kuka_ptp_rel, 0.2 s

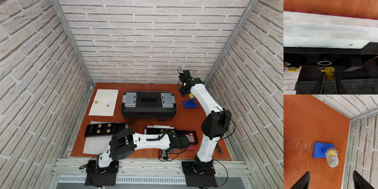R joints 12 111 109 -60 30 -14, 473 -291 222, 49 -40 -77, 17 -83 54, 67. L joints -80 119 94 -62 -35 97, 168 -79 94, 57 6 -82, -8 100 2, 15. Camera -118 60 895, 63 0 -78, 1 -100 1

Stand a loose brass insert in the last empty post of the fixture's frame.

R: GRIP(66.2)
L: PTP_REL {A1 -0.01, A2 -0.18, A3 -0.30, A4 0.31, A5 -0.01, A6 0.27}
L: GRIP(7.8)
